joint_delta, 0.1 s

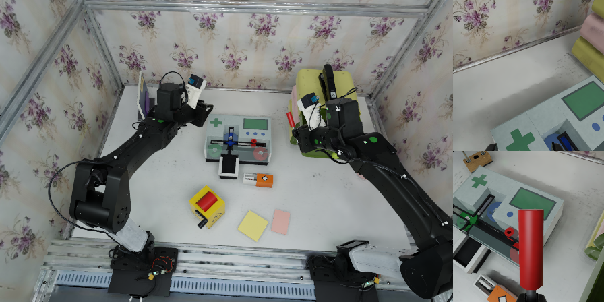R joints 22 72 68 -37 -10 0, 330 -139 253, 63 44 -65, 49 -86 -10, 5. L joints -13 90 64 -1 20 3, 448 142 223, 74 -52 -42, -53 -84 11, 36. Camera -157 49 885, 54 2 -84, 5 -100 1

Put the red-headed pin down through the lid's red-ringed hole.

R551460390755482494495 L461508654229586526501
